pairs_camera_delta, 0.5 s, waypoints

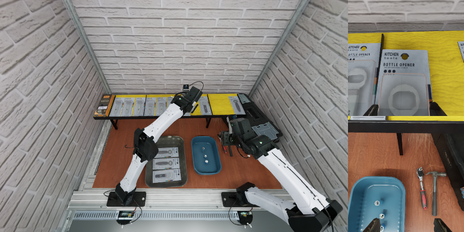R 283 103 753, -4 -4 100, 100 -4 4, 60. L 64 -74 873, -2 -16 99, 100 2 2, 50. Camera 886, 1 -63 -78

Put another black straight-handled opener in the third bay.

R: position x=+0 y=+0 z=+0 rotation rx=+0.0 ry=-0.1 rz=-0.1 grip=-1 | L: position x=+1 y=-17 z=+18 rotation rx=+1.8 ry=-0.5 rz=-1.0 grip=-3
